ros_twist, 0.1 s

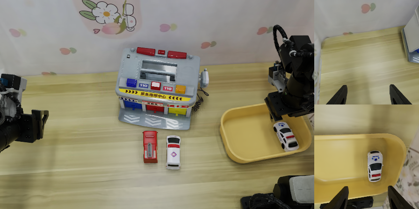R 216 -366 111, -5 -15 -99, 4 -99 15, 60. L 284 288 180, 71 -19 -68, -26 -96 0, 63. Camera -47 25 752, 48 -7 -88, -14 -99 0

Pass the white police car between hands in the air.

right_twist: {linear: {x: 0.005, y: -0.022, z: -0.026}, angular: {x: -0.01, y: 0.05, z: 0.01}}
right_gripper: {position: 0.060}
left_twist: {linear: {x: 0.000, y: 0.000, z: 0.000}, angular: {x: 0.00, y: 0.00, z: 0.00}}
left_gripper: {position: 0.062}
